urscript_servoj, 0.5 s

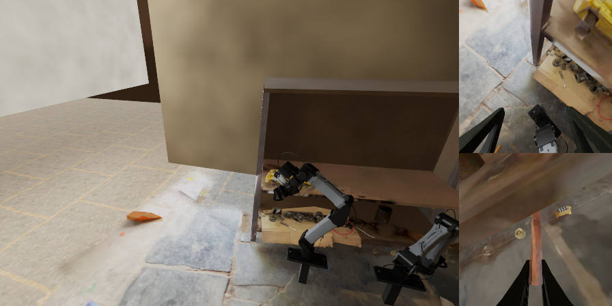R joints -55 140 24 66 -40 -17, 258 -399 65, 80 -3 -60, -25 -93 -29, 18. L joints 72 62 92 -91 10 20, 90 393 496, 32 39 -86, 76 -65 -2, 92. Camera -971 384 1232, 87 25 -42, 28 -96 0
servoj([-0.9536, 2.4491, 0.4169, 1.1447, -0.6955, -0.2959]) # right
rq_move(205) # right
servoj([1.2502, 1.0767, 1.5986, -1.5903, 0.1799, 0.3440]) # left
rq_move(0) # left

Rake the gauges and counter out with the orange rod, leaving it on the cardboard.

servoj([-0.8229, 2.6548, 0.5915, 1.3171, -0.5029, -0.0822]) # right
rq_move(255) # right
